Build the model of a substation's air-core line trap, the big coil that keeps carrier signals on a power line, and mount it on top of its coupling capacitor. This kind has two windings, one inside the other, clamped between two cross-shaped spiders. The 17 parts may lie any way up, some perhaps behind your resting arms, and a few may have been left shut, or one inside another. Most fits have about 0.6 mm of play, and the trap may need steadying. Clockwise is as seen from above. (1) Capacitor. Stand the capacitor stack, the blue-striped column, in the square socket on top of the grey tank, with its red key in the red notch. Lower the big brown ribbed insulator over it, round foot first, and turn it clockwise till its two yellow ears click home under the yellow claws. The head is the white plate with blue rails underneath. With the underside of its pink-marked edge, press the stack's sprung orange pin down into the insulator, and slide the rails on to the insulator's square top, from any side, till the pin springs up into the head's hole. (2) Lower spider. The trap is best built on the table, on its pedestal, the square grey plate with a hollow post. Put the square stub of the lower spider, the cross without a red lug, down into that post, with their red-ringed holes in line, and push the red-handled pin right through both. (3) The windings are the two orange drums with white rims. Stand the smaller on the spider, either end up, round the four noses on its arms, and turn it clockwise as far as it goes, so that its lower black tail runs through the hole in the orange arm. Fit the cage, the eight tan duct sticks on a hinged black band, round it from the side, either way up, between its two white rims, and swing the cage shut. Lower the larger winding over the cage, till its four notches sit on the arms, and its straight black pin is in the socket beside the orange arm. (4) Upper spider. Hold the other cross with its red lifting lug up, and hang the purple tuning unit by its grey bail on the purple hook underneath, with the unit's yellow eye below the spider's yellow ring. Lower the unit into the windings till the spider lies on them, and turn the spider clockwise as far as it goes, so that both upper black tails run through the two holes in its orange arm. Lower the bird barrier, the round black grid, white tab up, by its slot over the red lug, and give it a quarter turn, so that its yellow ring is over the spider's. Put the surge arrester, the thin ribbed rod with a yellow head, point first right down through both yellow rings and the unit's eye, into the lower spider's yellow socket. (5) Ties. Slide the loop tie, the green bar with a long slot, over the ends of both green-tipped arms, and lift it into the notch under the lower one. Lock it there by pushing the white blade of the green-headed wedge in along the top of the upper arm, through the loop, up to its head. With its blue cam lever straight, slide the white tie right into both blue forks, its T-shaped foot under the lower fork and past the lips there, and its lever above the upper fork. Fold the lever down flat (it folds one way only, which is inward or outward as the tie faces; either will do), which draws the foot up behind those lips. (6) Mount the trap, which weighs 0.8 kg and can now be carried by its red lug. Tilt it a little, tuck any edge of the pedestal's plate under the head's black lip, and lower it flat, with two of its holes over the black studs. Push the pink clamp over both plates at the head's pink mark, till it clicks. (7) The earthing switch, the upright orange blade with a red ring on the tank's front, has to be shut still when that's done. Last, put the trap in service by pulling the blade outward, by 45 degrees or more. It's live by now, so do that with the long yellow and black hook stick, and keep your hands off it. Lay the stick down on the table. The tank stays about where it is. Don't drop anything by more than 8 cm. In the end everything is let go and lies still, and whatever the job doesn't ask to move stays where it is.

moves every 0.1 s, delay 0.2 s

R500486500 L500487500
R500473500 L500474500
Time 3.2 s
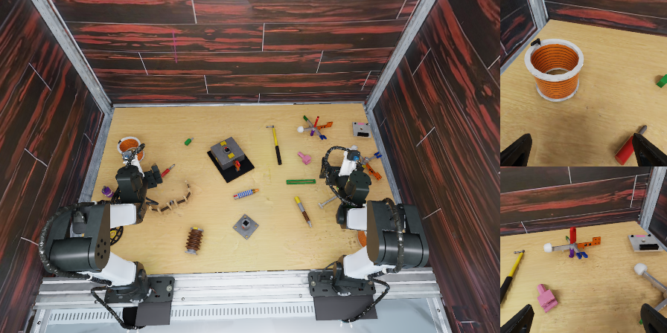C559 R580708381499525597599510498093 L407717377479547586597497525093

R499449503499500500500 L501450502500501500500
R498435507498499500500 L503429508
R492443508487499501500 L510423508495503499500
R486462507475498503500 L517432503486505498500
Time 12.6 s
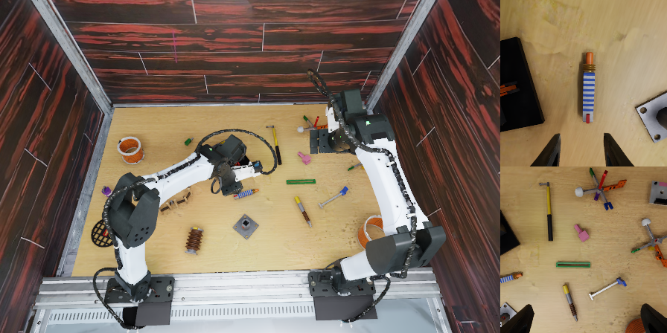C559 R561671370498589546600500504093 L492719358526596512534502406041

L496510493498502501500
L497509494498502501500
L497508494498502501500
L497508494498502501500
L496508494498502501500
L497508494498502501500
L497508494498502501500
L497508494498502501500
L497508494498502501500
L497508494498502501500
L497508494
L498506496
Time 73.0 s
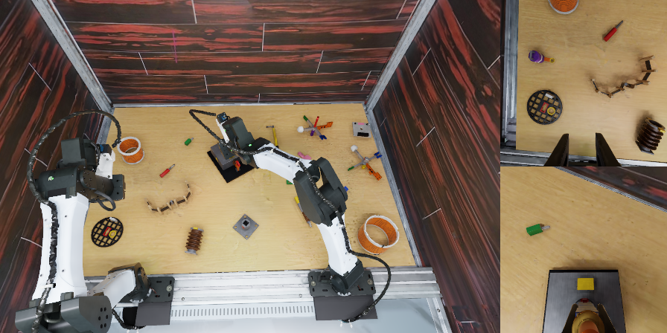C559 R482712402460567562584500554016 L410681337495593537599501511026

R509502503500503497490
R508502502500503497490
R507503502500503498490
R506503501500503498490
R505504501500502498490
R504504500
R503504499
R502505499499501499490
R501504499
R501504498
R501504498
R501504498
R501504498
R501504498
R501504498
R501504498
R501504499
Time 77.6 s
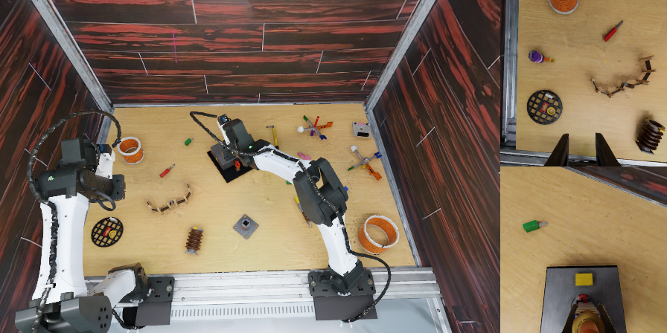C559 R483713401462568563585500552016 L410681337495593537599501511026

R498502498499499500490
R499502500
R501502502
R500501502
hold
R497501500
R497501500
R497501500
R497501500
R497501500
R497502500
R498503500
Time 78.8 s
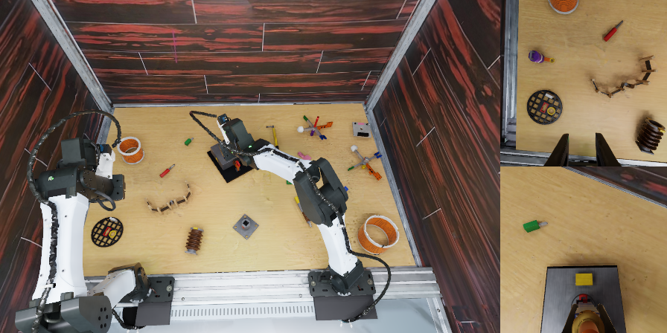C559 R482713401462568562585500552016 L410681337495593537599501511026

R498503500
R498503500
R498503500
R498503500
R498503500
R498503500
R498503500
R498503500
R498503500
R498503500
R498502500
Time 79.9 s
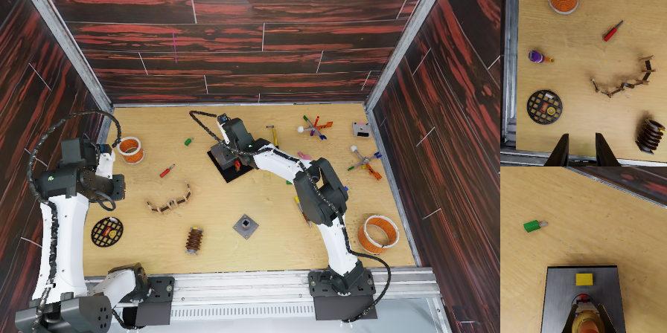C559 R482713401462568562585500553016 L410681337495593537599501511026

R498502500
hold
hold
hold
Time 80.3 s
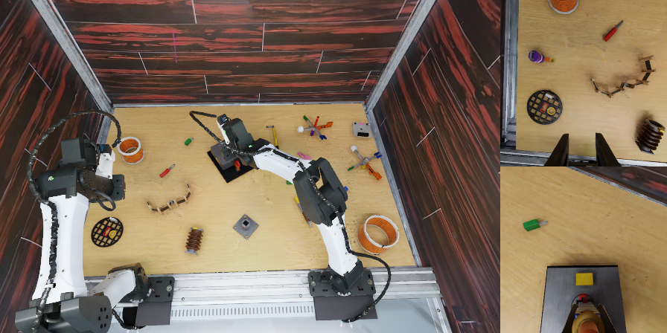C559 R482713401462569562585500553016 L410681337495593537599501511026

hold
hold
R497499501501500501490
R495498501
R494498500501499502490
R493498500
R493498500
R493499499
R493499499500499502490
R493499498
R493500498
R493500498
R495500499
R496501499
R498501501501500501490
R501501503
R501501503
R501501503
R499501501501501501490
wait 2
R500501502
R500501502
R500501502
R500501502
R500501502
R500501502
R497500500501500501490
R495499498501499501490
R495499498
R495498498500499502490
R494497498
R494497498
R495496498
R495495498
R495495498
R496495499
R497494499
R499494501501500501490
R500495502
R500495502
R500494501
R499495501
R499494501
R499495500
R498495500
R498495500
R499495500
R499494501
R499495501
R499495500
R498495500
R498495500
R499495500
R499495501
R499495501
R499494501
R499495500
R499495500
R498495500
R499495500
R499495501
R499494501
R499495500
R498495500
R498494500
R497493499
R497492500
R498492500
R498492500
R498492501
R498492501
R498493500
R498493501
R498494500
R498494501
R498494501
R498494500
R498494500
R498494501
R498494500
R498494501
R498494501
R498494500
R498494500
R498494501
R498494501
R498494500
R498494500
R498494500
R498494500
R498494500
R498494500
R498494501
R499494501
R499494501
R499494500
R499494500
R499494501
R499494500
R496493500
R493492500501499502490
R493492501
R492491502
R492491502
R491492502501499503490
R493494499
R494495497501499502490
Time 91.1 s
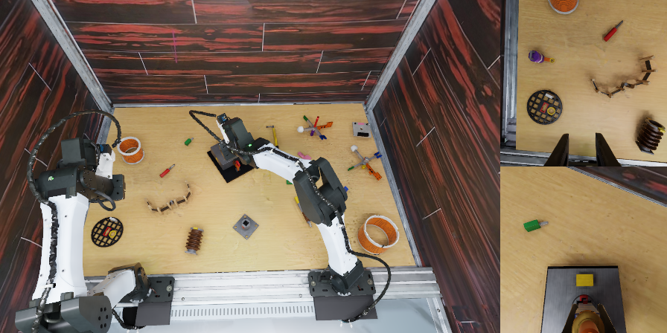C559 R482713401462569561585500553016 L410681337495593537599501511026

R495496496
R496498495
R497499495
R497498495
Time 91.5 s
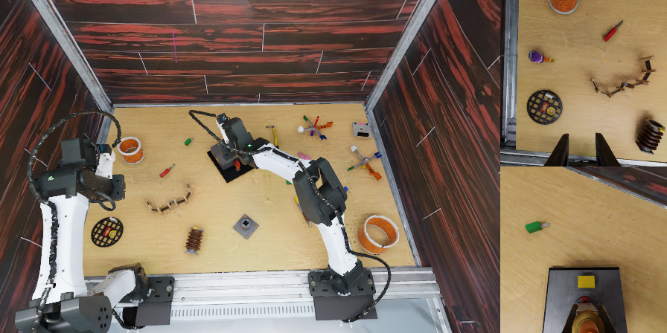C559 R482713401461568562585500553016 L410681337495593537599501511026

R496496497
R496495499
R497495500
R498496500
R500496501500500501490
R503496501500501500490
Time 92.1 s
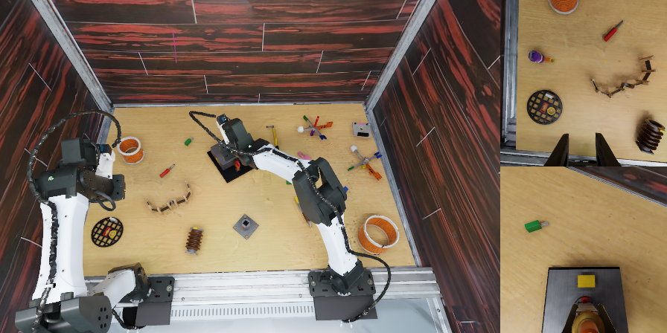C559 R482714401461568562585500553016 L410681337495593537599501511026

R503496501
R503496501
R502496501
R502496501
R502496501
R502496501
R503496501
R502496501
R502496501
R502496501
R502496501
R502496501
R501496500
R501496500
R501496500
R501496500
R501496500
R501496500
R501496500
R501496500
R500496500
R500496500
R501497500
R501497500
R500497500
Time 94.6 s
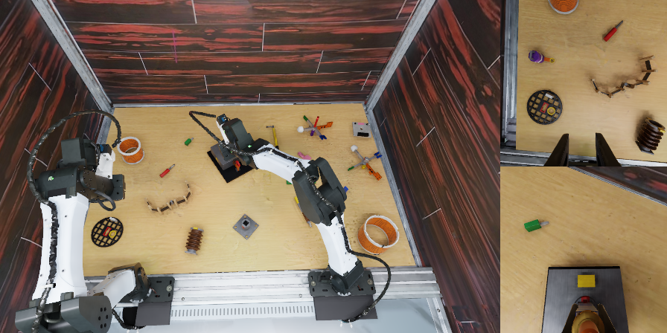C559 R482714401461569562585500553016 L410681337495593537599501511026

R500497500
R501500500
R502502500
R502505499
R502507498500500499490
R502510498
R503512497499500499490
R504514497
R504516496498500498490
R504515496
R504514496
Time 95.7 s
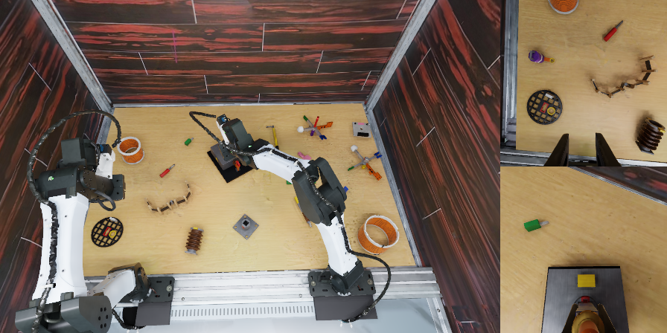C559 R482714401461568562585500553016 L410681337495593537599501511026

R504514496
R504514496
R503514496
R503512496
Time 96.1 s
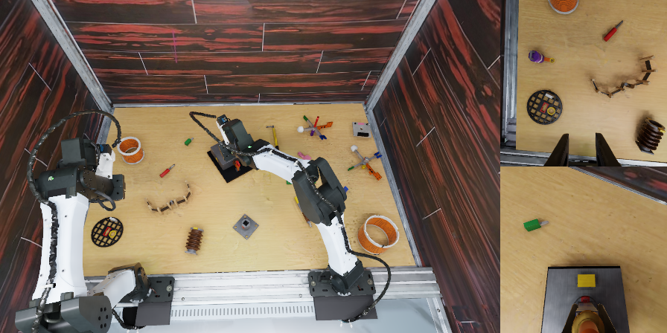C559 R482714401461568562585500553016 L410681337495593537599501511026

R503511497498500498490
R503511496498500498490
R503511496498500498490
R503511497498500498490
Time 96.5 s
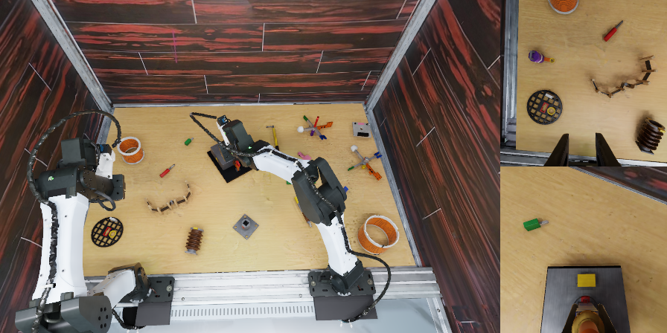C559 R482715401461568562585500553016 L410681337495593537599501511026

R503510497497500498490
R503510497497500498490
R503510496497500498490
R503510497497500498490
R503510497497500497490
R503510497498500497490
R503510497498500497490
R503510496497500498490
R503510497497500498490
R503510497497500498490
R503510497497500498490
R503510497497500497490
R503510497497500497490
R503510497498500497490
R503510497497500498490
R503510497497500498490
R503510497497500498490
R499499501501500500490
R495489506504500503490
R495489506504500503519
R495489506504500503519
R495489505504500503516
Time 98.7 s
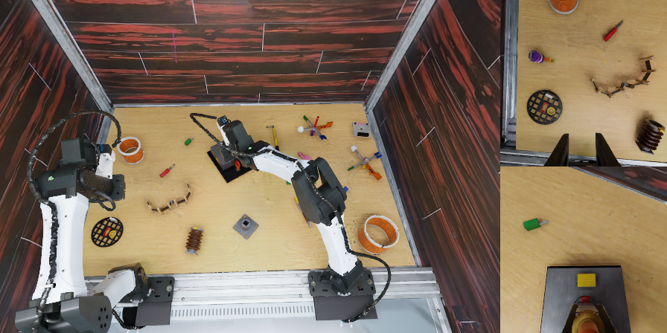C559 R482715401461568562585500553017 L410681337495593537599501511026

R495489506504500503500
R495488506505500503500
R495488506505500503500
R497485502505500503500
R498481497505500503500
R502472491505500503500
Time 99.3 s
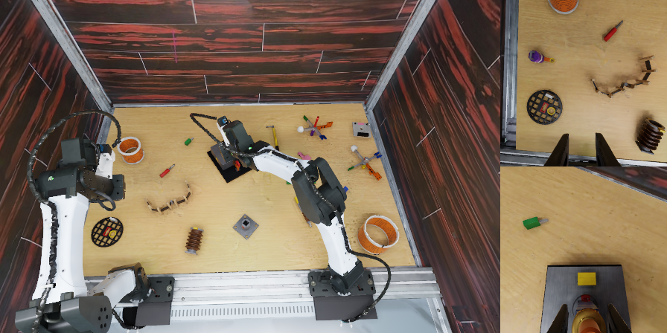C559 R482716400461568561585501553033 L410681337495593537599501511026

R505458488506500504500
R502450495508501505500
R497449502510501507500
R493459506510501506500
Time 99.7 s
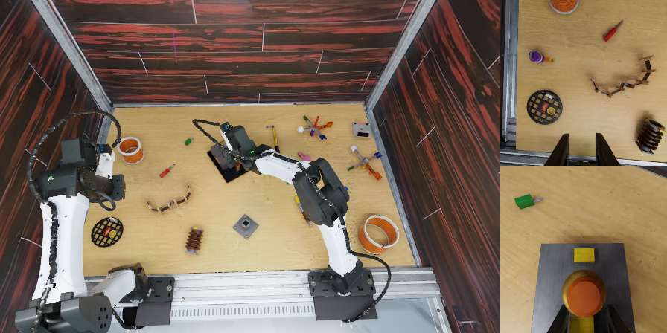C559 R486719396463573558585500553033 L410681337495593537599501511026

R494470506508501505500
R494472506508500505500
R495472506508501505500
R495472506508501504500
